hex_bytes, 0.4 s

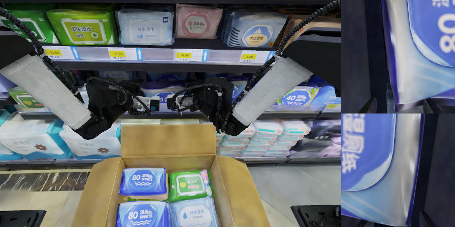R 67 348 504, -37 13 92, -9 -99 10, 50. L -109 342 489, 39 12 91, -8 99 -10, 51. Camera 431, 0 70 72, 100 -1 0

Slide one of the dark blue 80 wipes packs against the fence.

8987E86E68247C280378D83E80C7377C0874805782
